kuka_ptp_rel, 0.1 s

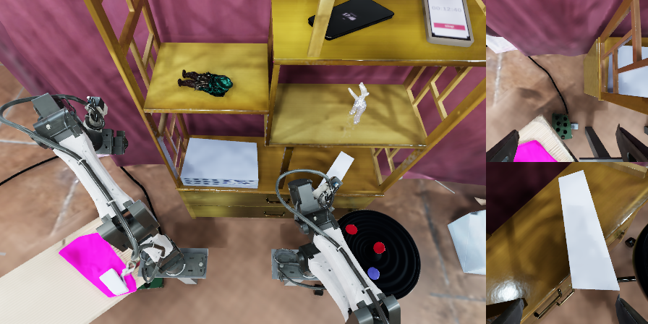R joints 20 39 24 -39 35 58, 214 -245 107, 65 -37 -66, -66 -70 -26, 84. L joints 40 89 111 -89 19 37, 275 381 311, 49 -1 -87, -1 -100 0, 92. Camera -163 -16 983, 49 1 -87, 2 -100 -1

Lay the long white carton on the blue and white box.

R: PTP_REL {A1 -5.00, A2 3.16, A3 1.35, A4 1.30, A5 -2.48, A6 -5.05}
R: GRIP(82.0)
